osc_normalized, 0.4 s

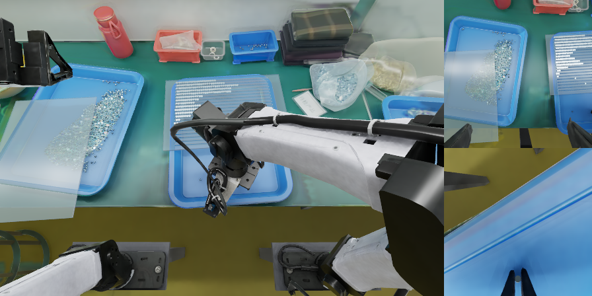R 202 -24 15, -4 2 -100, 46 89 0, 5. L 276 275 311, 49 0 -87, 1 -100 1, 92. Camera 50 1 552, 40 0 -91, 0 -100 0

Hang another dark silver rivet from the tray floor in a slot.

[0.096, 0.059, 0.209, 0.074, -0.011, -0.059, 0.97, 0.000, 0.000, 0.000, 0.000, 0.000, 0.000, -1.00]
